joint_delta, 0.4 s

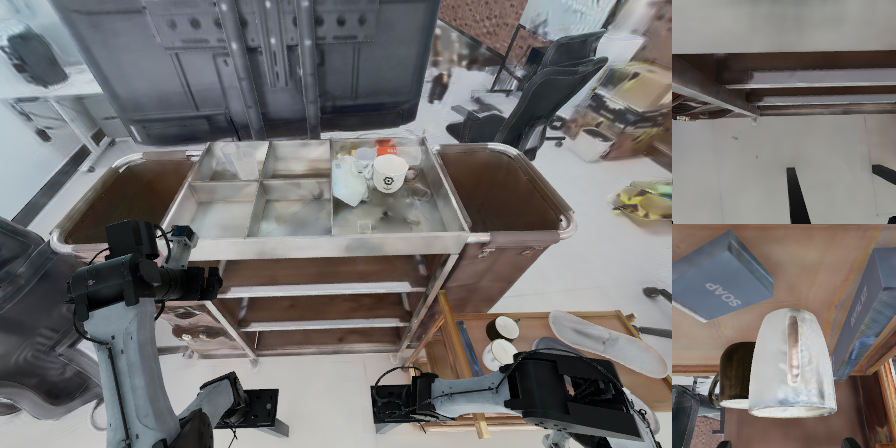R joints -106 113 68 -56 -36 71, 16 -543 139, 61 -1 -79, 0 100 0, 50. L joints 21 63 91 -91 10 19, 197 271 425, 48 -1 -88, -2 -100 0, 94. Camera -107 -41 958, 66 0 -75, -2 -100 -2

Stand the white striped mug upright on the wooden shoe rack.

R483449577353510473507 L500500500500500500501
